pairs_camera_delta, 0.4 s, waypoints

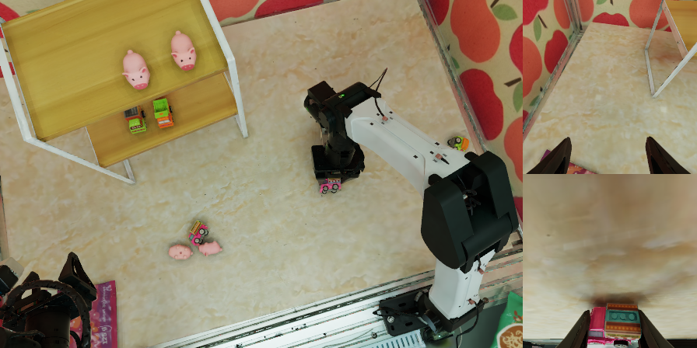R 157 12 758, 2 54 84, 100 -4 1, 44. L -352 163 567, -36 -62 70, 90 -43 8, 70. Camera 769, 0 -19 -98

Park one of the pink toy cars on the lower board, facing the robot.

R: position x=-6 y=-8 z=-9 rotation rx=+1.8 ry=-2.2 rz=-0.7 grip=-5 | L: position x=+0 y=-1 z=+0 rotation rx=-0.2 ry=+0.0 rz=+0.3
